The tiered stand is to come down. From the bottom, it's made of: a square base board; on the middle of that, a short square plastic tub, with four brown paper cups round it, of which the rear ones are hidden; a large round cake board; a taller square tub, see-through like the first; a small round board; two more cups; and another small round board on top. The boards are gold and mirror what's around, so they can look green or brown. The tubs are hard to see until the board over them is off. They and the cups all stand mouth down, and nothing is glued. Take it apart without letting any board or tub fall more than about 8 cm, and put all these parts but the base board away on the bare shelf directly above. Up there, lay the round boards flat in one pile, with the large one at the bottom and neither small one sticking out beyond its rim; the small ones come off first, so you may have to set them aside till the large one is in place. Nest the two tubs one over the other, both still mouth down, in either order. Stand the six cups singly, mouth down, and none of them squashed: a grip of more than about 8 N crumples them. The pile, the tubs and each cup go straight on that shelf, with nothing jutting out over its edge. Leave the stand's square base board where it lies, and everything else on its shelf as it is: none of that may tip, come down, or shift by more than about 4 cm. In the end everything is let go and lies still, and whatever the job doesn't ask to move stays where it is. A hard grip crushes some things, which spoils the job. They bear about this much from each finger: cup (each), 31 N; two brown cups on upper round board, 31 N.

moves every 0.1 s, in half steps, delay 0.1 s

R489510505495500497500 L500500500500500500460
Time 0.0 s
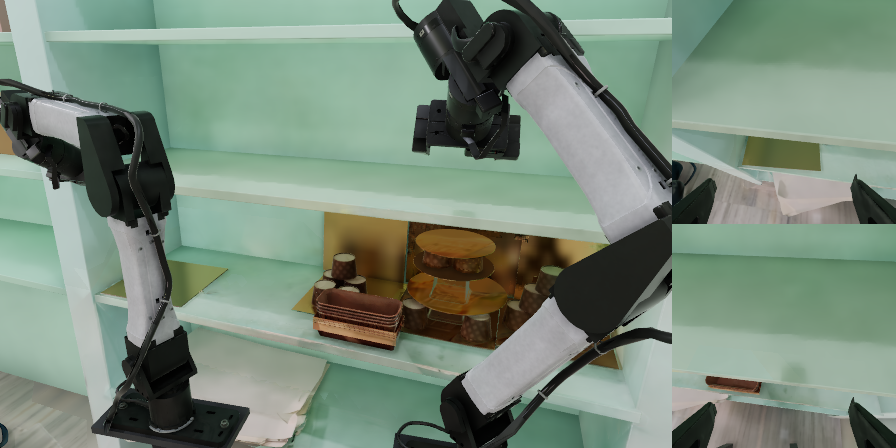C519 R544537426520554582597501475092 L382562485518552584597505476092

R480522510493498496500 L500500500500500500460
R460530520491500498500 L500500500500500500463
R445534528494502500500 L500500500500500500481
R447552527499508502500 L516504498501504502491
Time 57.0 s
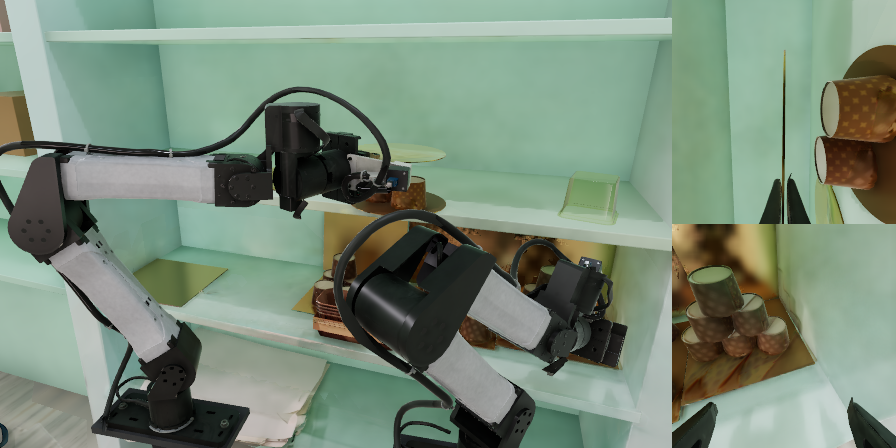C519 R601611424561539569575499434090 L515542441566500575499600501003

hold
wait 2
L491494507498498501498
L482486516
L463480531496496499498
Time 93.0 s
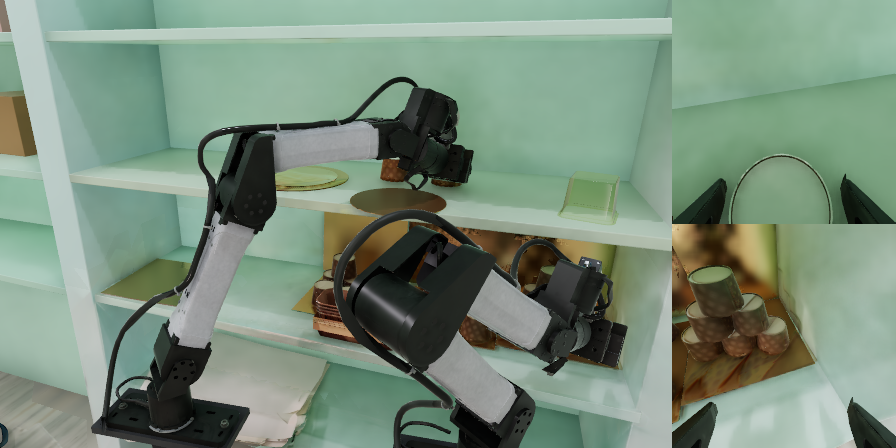C519 R601611424561539569575499434090 L557557489553534578582501443077

L492470486503500495500
L484440473506500490500
L467418455508500492500
L450398439507500490500
L436396418516504498500
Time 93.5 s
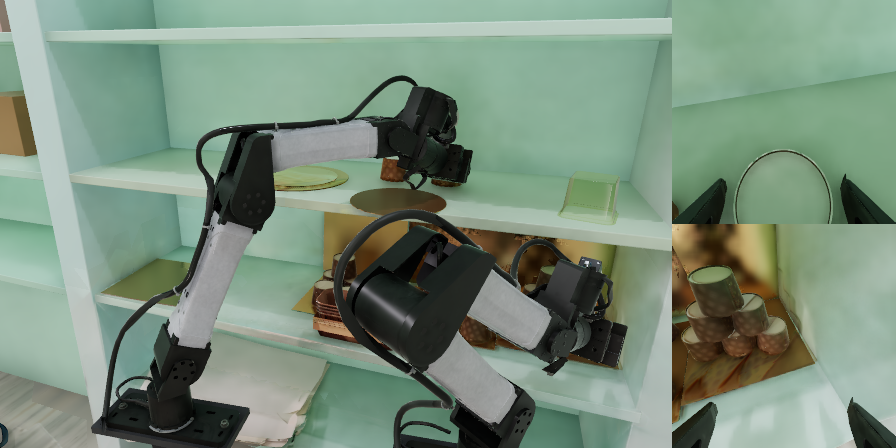C519 R601611424561539569575499434090 L555554486553535578582502443077

L425418409522508506500
L411468398533514528500
L406506394542518546500
L396512388551518556500
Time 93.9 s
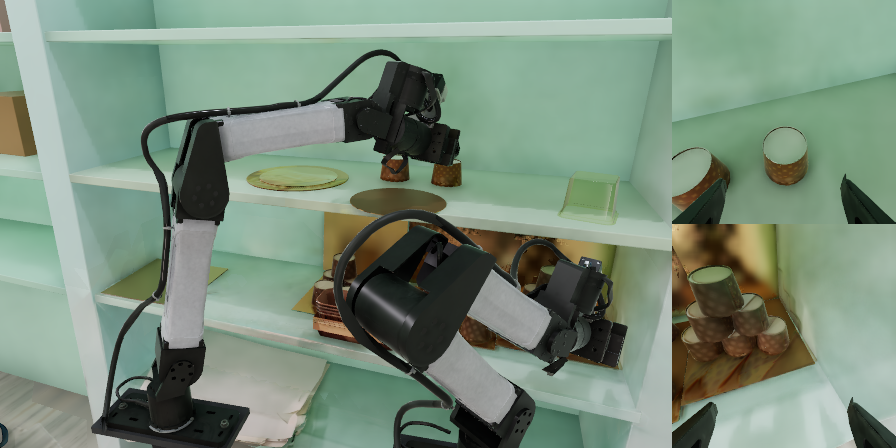C519 R601611424561539569575499434090 L543545470556528578578514438077

L391496387558520559500
L386484391561518556500
L387482395565516554500
L394496405565514554500
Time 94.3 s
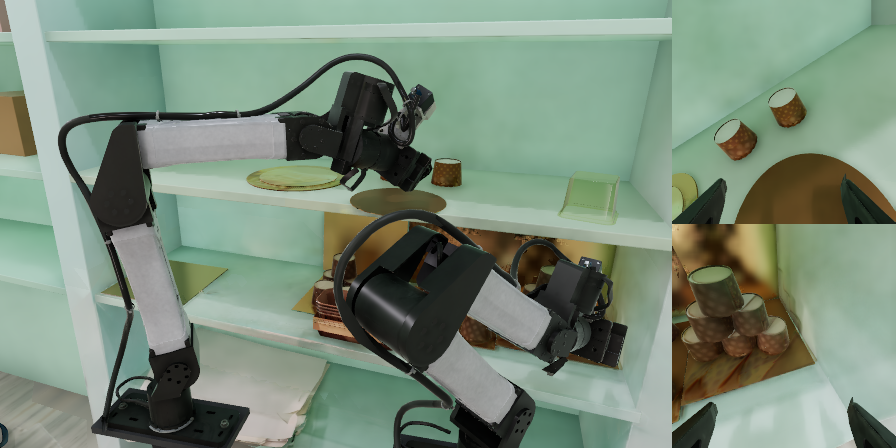C519 R601611424561539569575499434090 L527543450561520577561549438077

L401510415566510558500
L414526431564508559500
L423534441566506558500
L439550461566502558500
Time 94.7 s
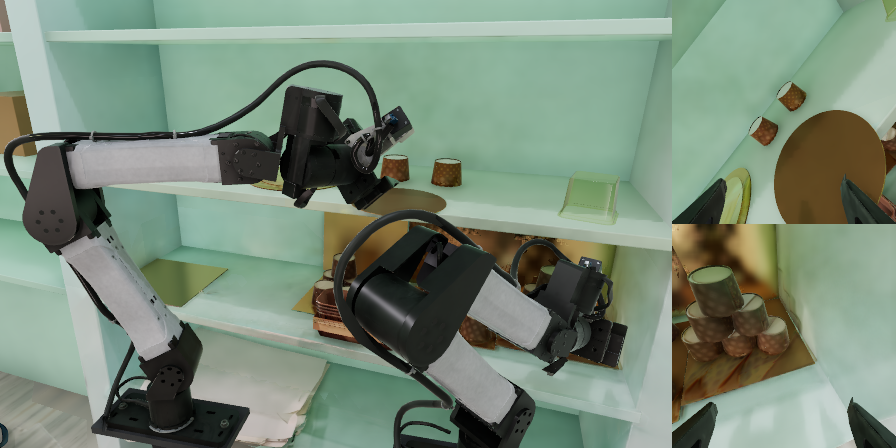C519 R601611424561539569575499434090 L515544435565510576541579454077

L453562474565502561500
L470578490565500563500
L482588497567502562500
L487578497557502557500
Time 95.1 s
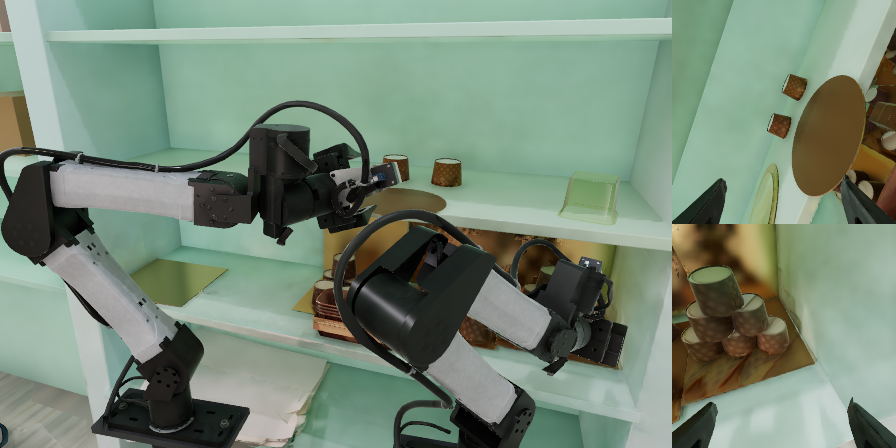C519 R601611424561539569575499434090 L510552432564500576523596481077

L491566496548502553500
L493538498531502535500
L493522498519502522500
L491514498510502512500
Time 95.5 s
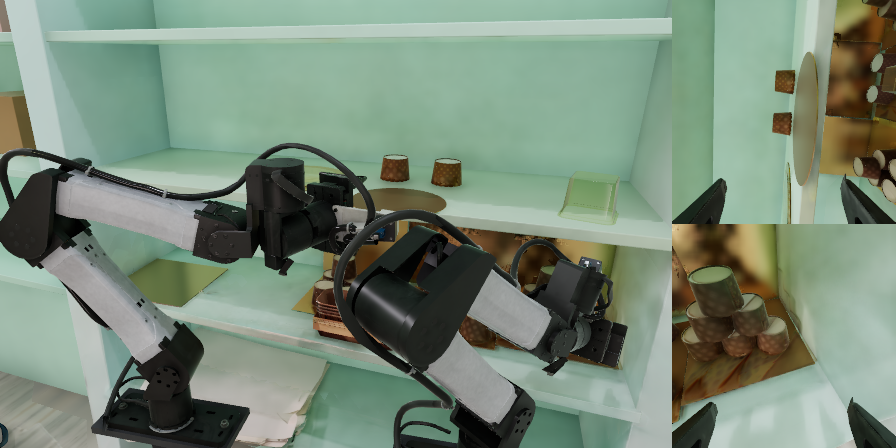C519 R601611424561539569575499434090 L510559432565499576502600499077

L491514498506502507500
L491514498
L493516498
L495512497
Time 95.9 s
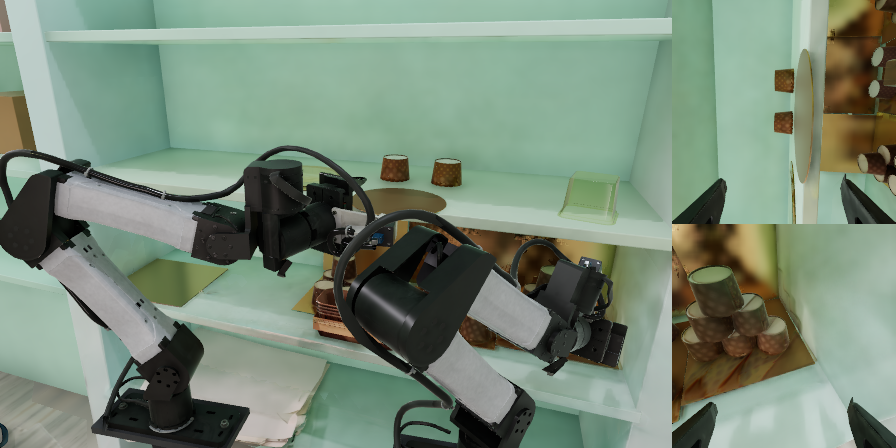C519 R601611424561539569575499434090 L509560432565499576500600501077

L499506496
hold
hold
hold
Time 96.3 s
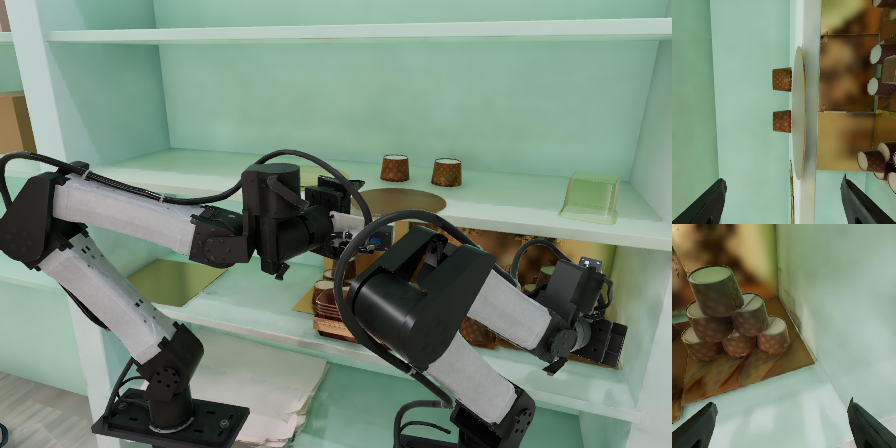C519 R601611424561539569575499434090 L508561432565499576499600502077

L507510504500500500495
L513518511501500502495
L525518524501500502495
L534514534501500502495
L540510539501502502495
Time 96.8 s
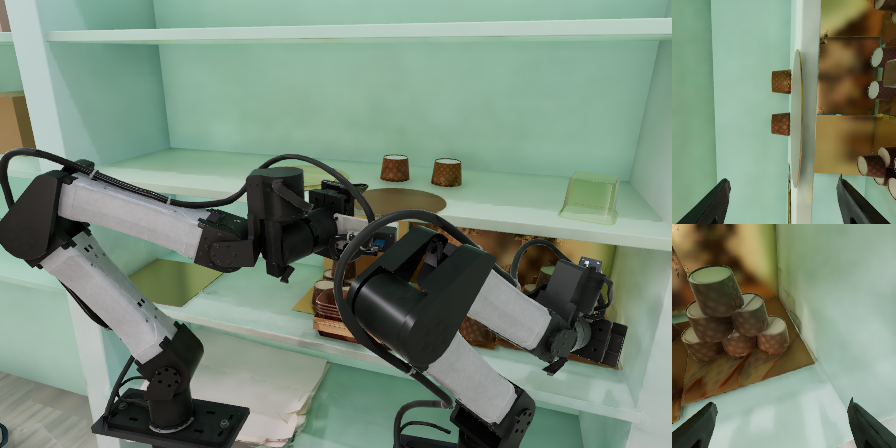C519 R601611424561539569575499434090 L511562435565498576501600502070

L542506540500502500495
L535502530500502500495
L526498520500504500495
L515486510499502498495
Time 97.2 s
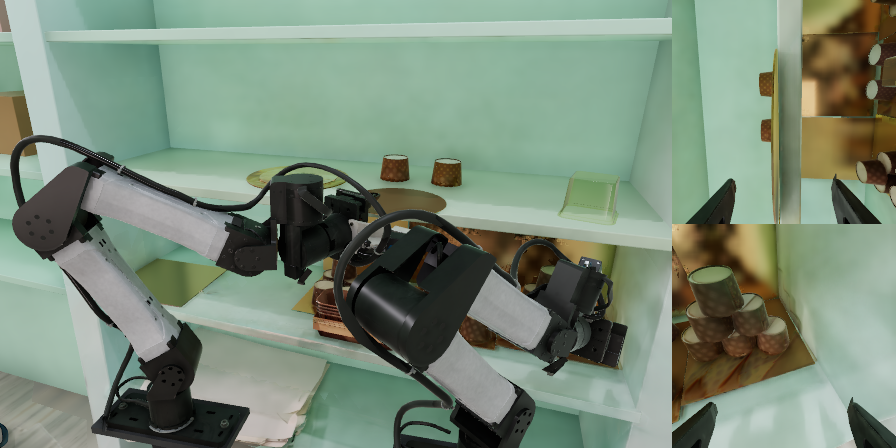C519 R601611424561539569575499434090 L516567440565501576497600502062

L510480507499502496495
L508478506501500496495
L506478507501498496495
L505478509499498496495
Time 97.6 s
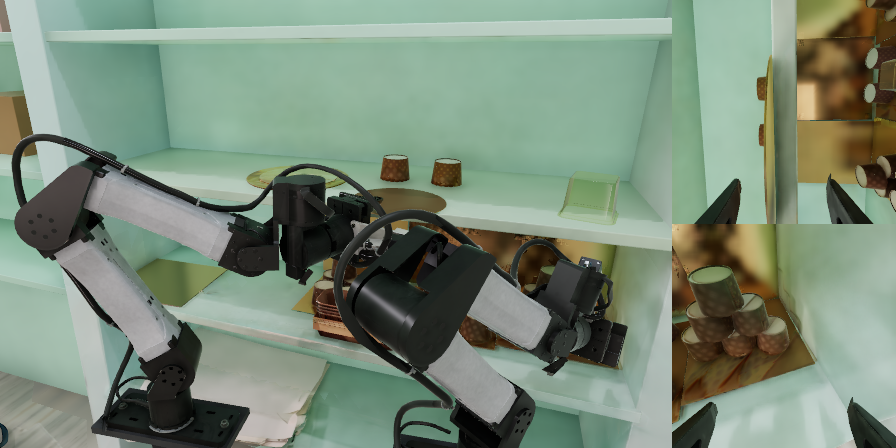C519 R601611424561539569575499434090 L517567440566501575497600502055

L505478509499498496495
L504482507499498496495
L503490503499500496495
L502498501499500498495
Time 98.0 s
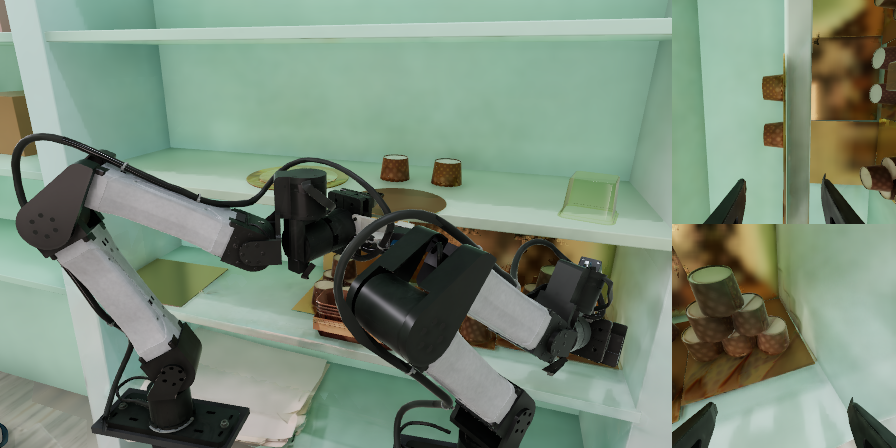C519 R601611424561539569575499434090 L517565441566500575498600502048

L500498500499500498495
L500498500499500498495
L500496500499500498495
L500498500499500498495
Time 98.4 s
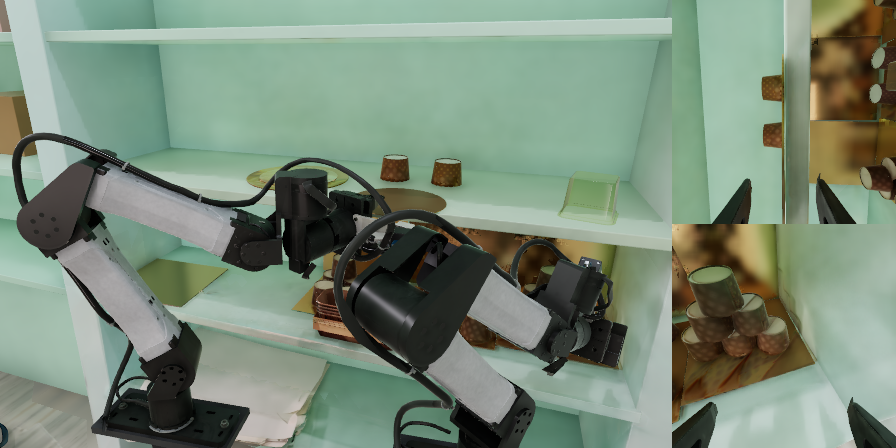C519 R601611424561539569575499434090 L517565441566500575498600502040

L500498500499500498495
L500500500499500498495
hold
hold
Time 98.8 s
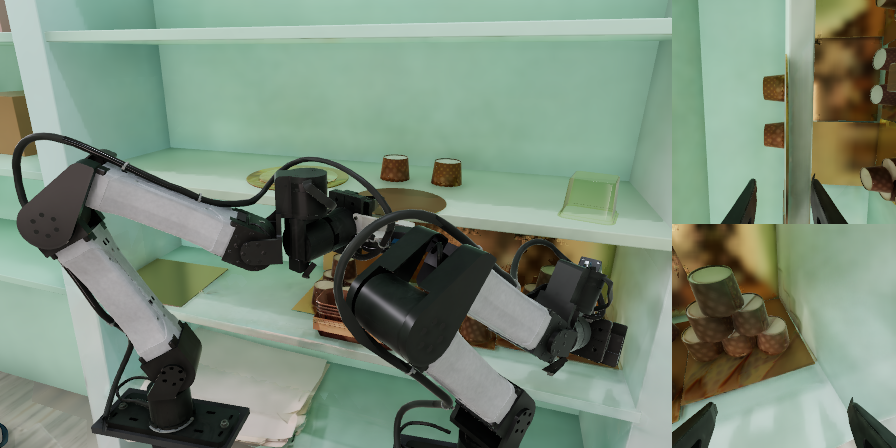C519 R601611424561539569575499434090 L517564441566499575500600501034

hold
hold
L500502500501500502466
L500502500501500502466
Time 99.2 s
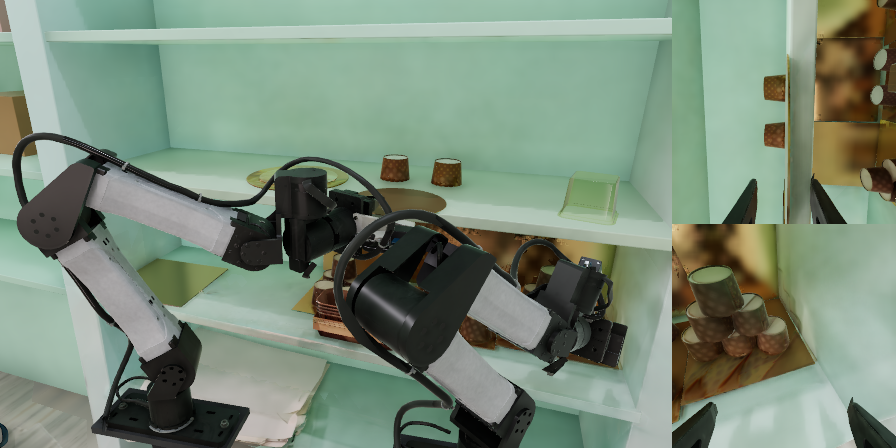C519 R601611424561539569575499434090 L517564441566499575500600501011

L500502500501500502489
hold
hold
hold
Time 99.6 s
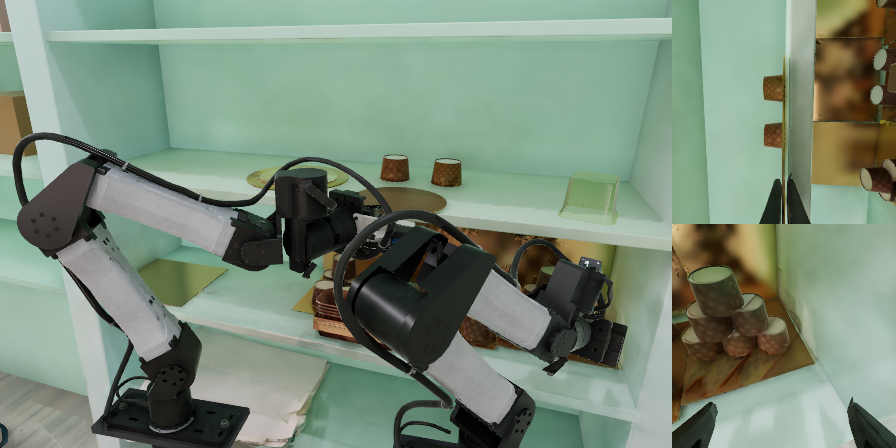C519 R601611424561539569575499434090 L517564441566499575500600501003

L493464496502500491498
L485426492501500483498
L483416490501500487498
L482418488500498492498
L490456493500498500498
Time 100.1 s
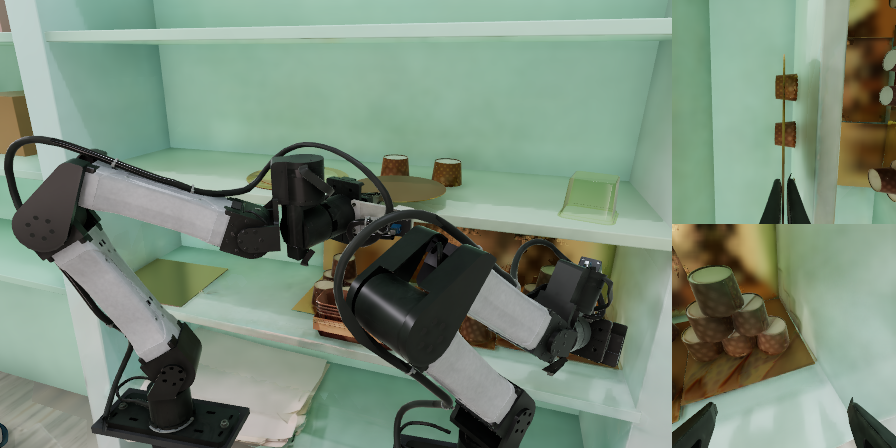C519 R601611424561539569575499434090 L516556441566498575501600502003

L498488492499498504498
L498498494
L496492495
L496490495
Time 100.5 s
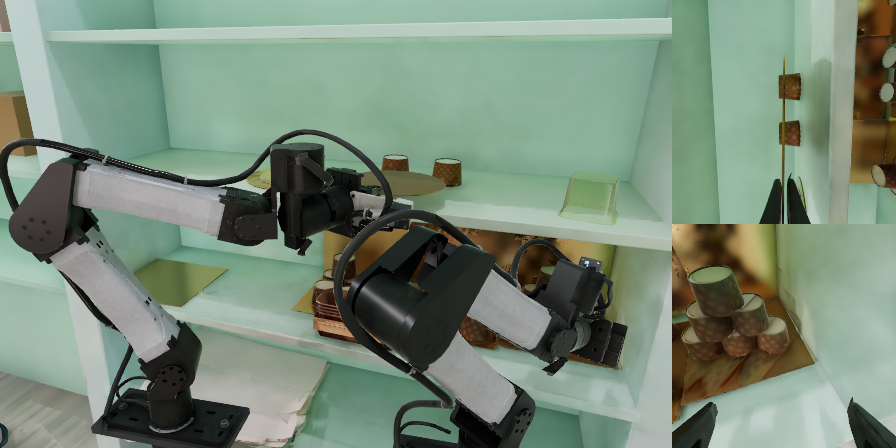C519 R601611424561539569575499434090 L516556440566500575498600501003

L496490495
L498490494
L496490495
L497490497
L498494499
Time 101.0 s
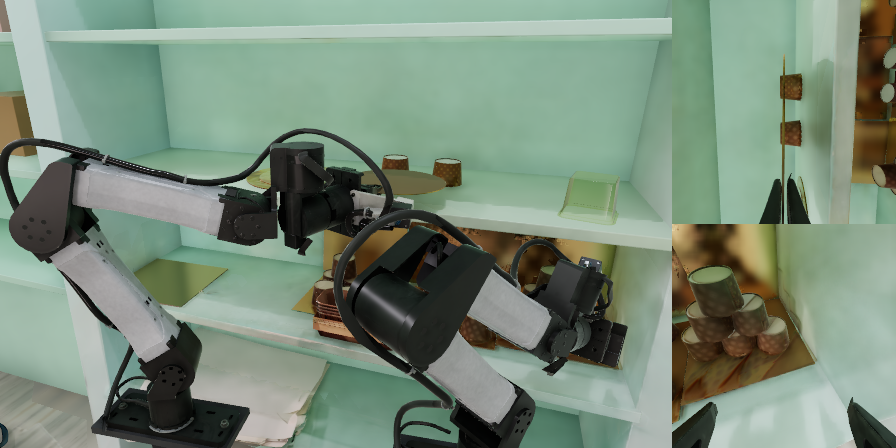C519 R601611424561539569575499434090 L516555440565500576499600501003

L498496501
hold
hold
hold
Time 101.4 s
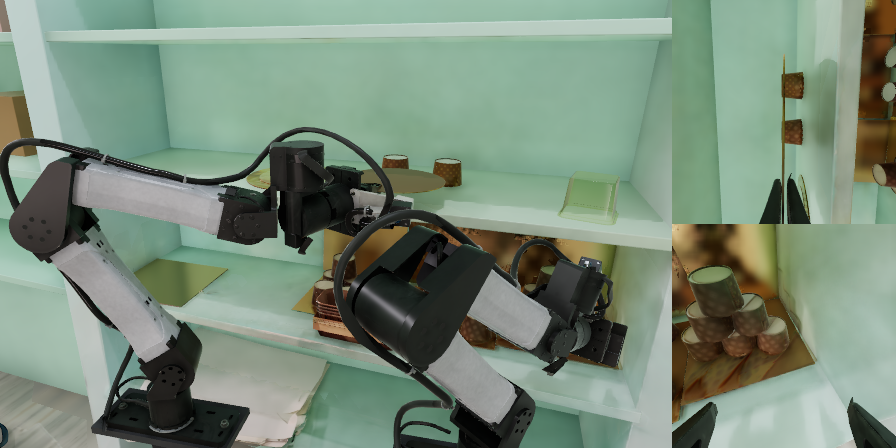C519 R601611424561539569575499434090 L516555440565500576499600501003

L491490507
L481482514
L463476525498498499498
L450472537495498497498
L433470550492496500498
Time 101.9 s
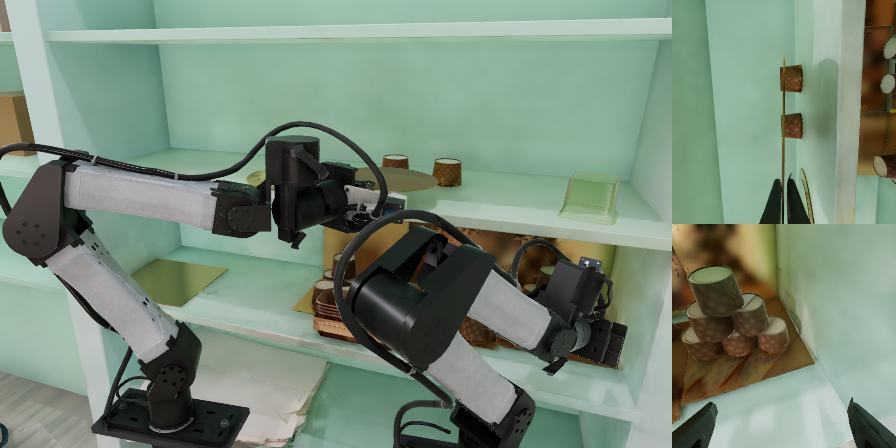C519 R601611424561539569575499434090 L511553443563503578495600500003

L423468559488498501498
L413462566486498502498
L411460567485500500498
L419470566486504502498
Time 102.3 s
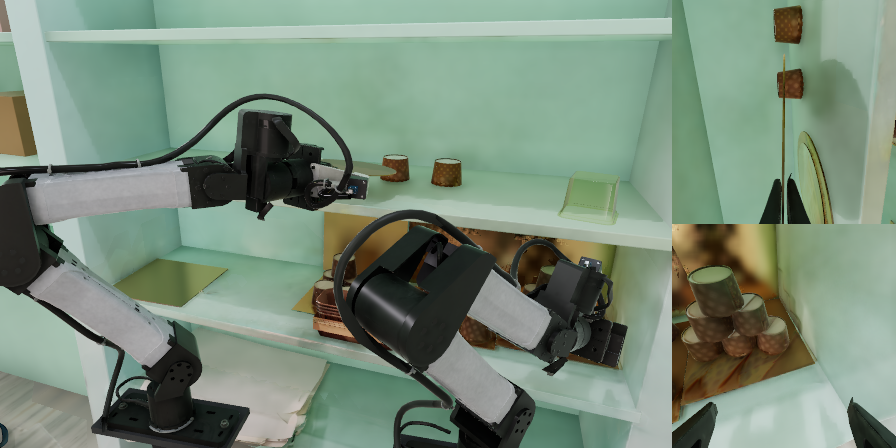C519 R601611424561539569575499434090 L493549457553513584490599491003

L430482568487510504498
L439486565494516502498
L446482559504522499498
L460494551513528496498
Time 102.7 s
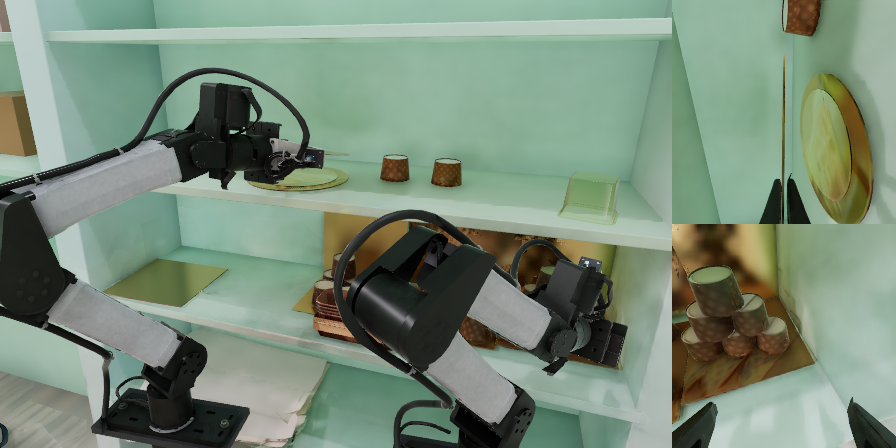C519 R601611424561539569575499434090 L474544471547515587493599486003

L473504545519534495498
L490532540514538498498
L500558537503538503498
L521568529487532512498
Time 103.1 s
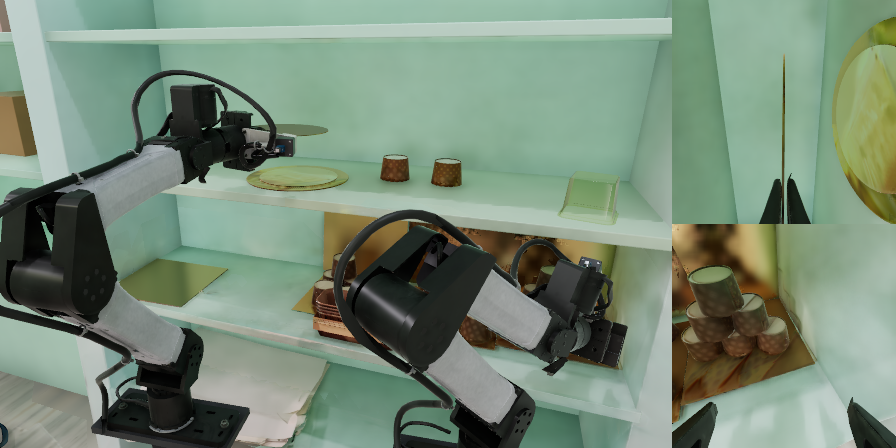C519 R601611424561539569575499434090 L467539481554500584498600502003

L532578526472524520498
L528572519471518523498
L516542514483510519498
L514520504493510512498
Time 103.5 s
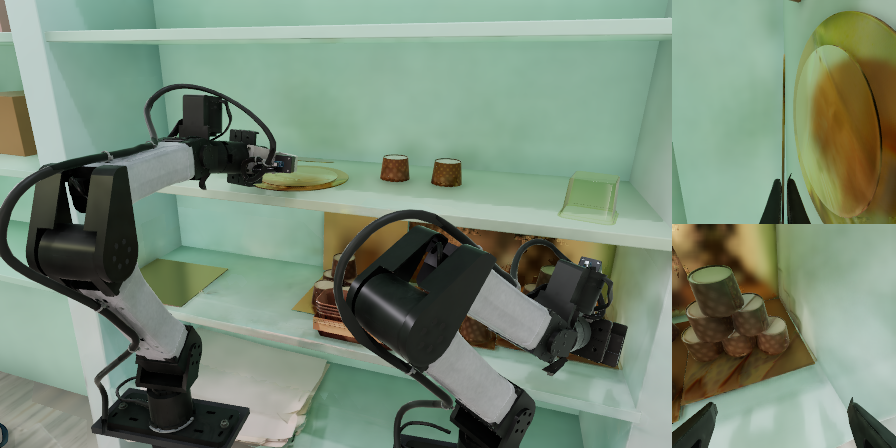C519 R601611424561539569575499434090 L469553486558521578488598482003

L511512501498508507498
L508504500501506504498
L508504498501506504498
L508504498501506504498
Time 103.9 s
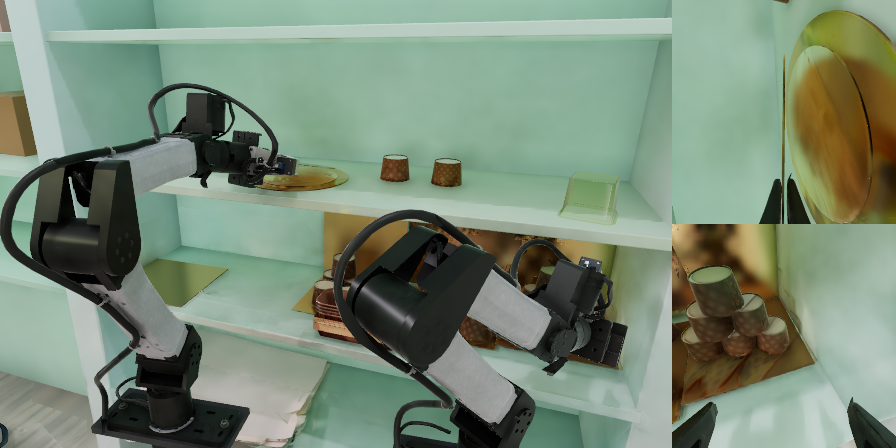C519 R601611424561539569575499434090 L470554486559523578486597482003

L508506498501506504498
L508504498501506502498
L506504498
L505502496
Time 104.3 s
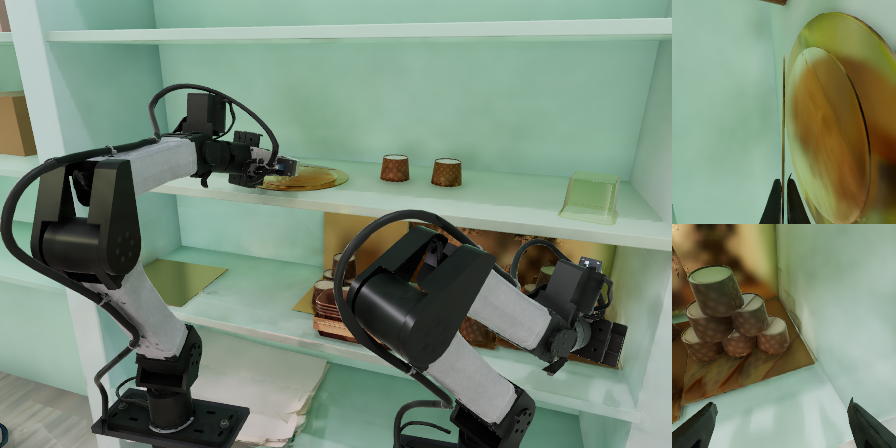C519 R601611424561539569575499434090 L470554486560524577484597482003

L503502497
hold
hold
hold
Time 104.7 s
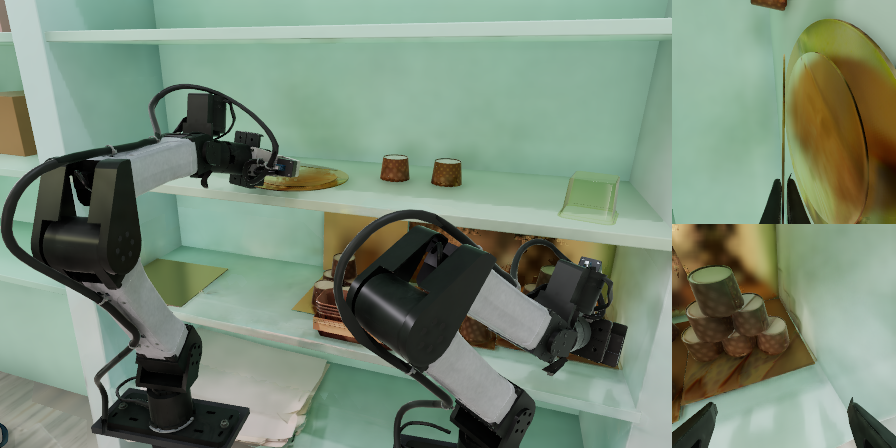C519 R601611424561539569575499434090 L471554486561524576484597482003

hold
L498502501500500500525
L500502500500500500525
L498502501500500500516
hold
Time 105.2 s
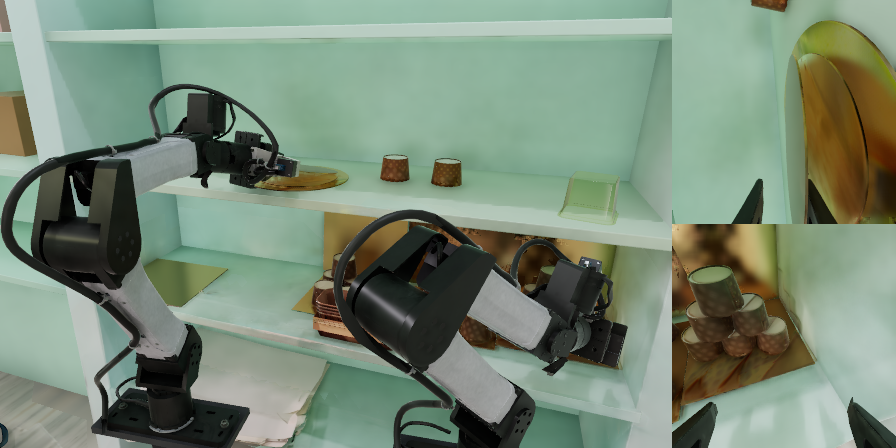C519 R601611424561539569575499434090 L471554486561523576484597482026

hold
hold
L501506502488498508500
L503510503478498517500
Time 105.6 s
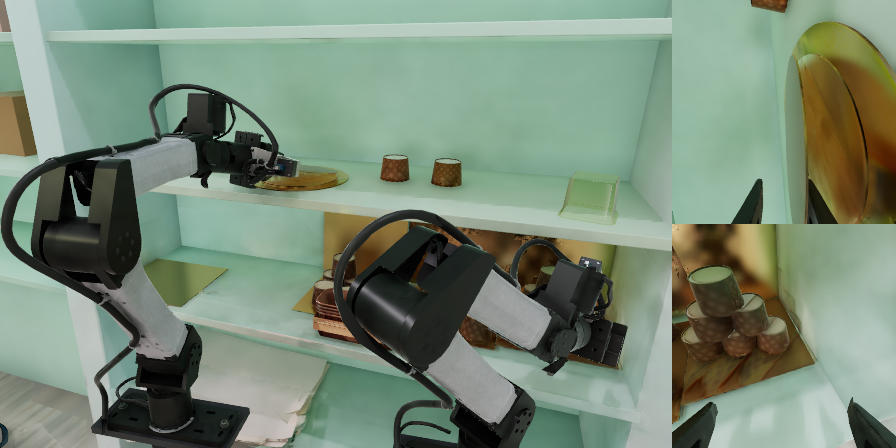C519 R601611424561539569575499434090 L471555485561527575484596479026

L502504508472498527500
L496498509472498533500
L488498510471496537500
L482500509472496539500
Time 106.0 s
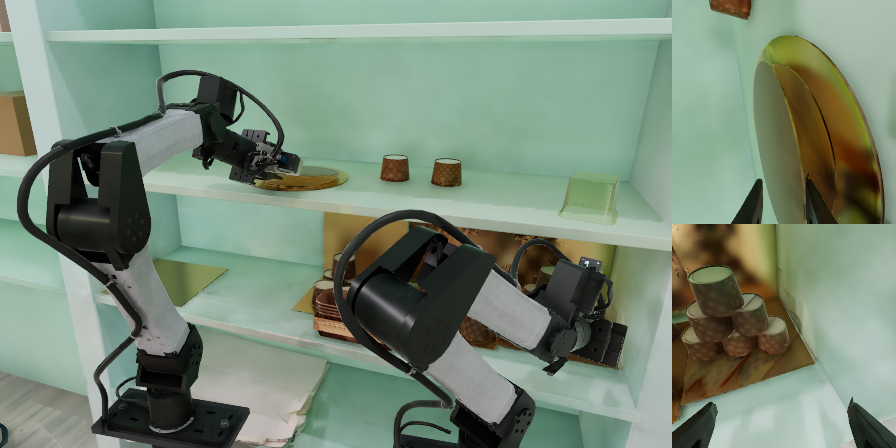C519 R601611424561539569575499434090 L471558484556553564469585457026

L469492492480496533500
L458484476487496527500
L451488460491496519500
L453498457492498515500
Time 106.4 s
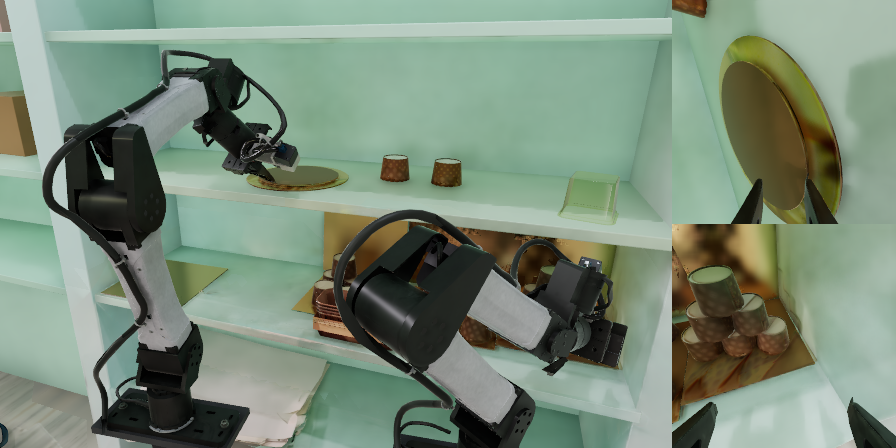C519 R601611424561539569575499434090 L468557478548569554458573446026

L455486465509498502500
L461454473530498488500
L476452475532500483500
L491470476522504481500
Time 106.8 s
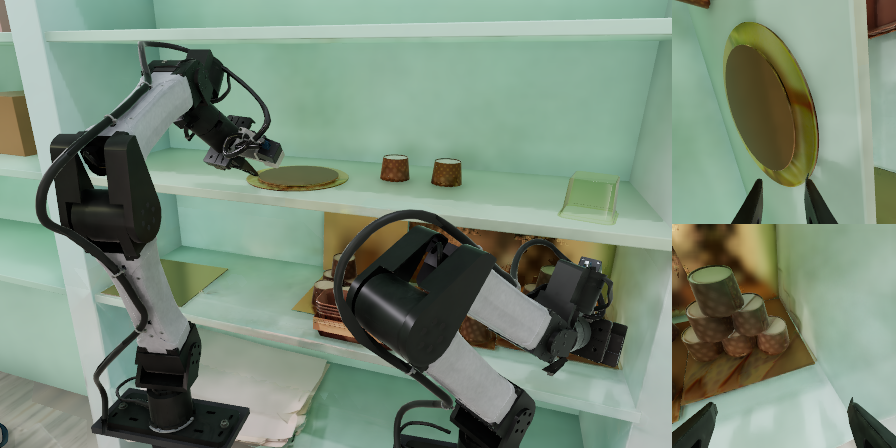C519 R601611424561539569575499434090 L461551474548560564461580455026

L501498487505504488500
L501514496496504493500
L500518500493502498500
L498518501
